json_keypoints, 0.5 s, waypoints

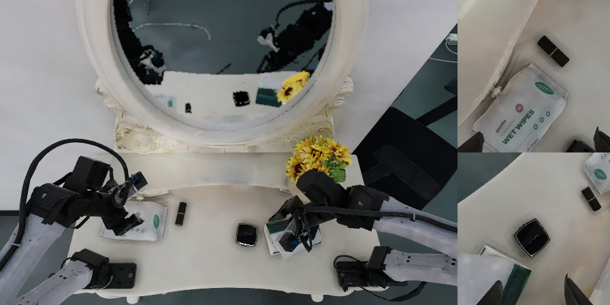R 104 -111 163, -10 63 -77, 68 60 41, 52. L 157 293 173, 22 -37 -91, -81 -58 4, 92. Camera -91 37 928, 49 -2 -87, -1 -100 1
{"right": {"points": [115.5, -187.1, 255.2, 79.4, -132.9, 148.2, 128.6, -89.6, 177.7]}, "left": {"points": [130.6, 336.9, 281.5, 111.2, 260.5, 175.2, 201.9, 325.6, 170.6]}}

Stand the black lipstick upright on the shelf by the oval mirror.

{"right": {"points": [152.5, -18.4, 239.2, 142.1, 9.4, 117.9, 168.3, 65.9, 148.4]}, "left": {"points": [107.7, 362.7, 302.6, 99.5, 287.2, 194.2, 185.0, 359.1, 195.3]}}
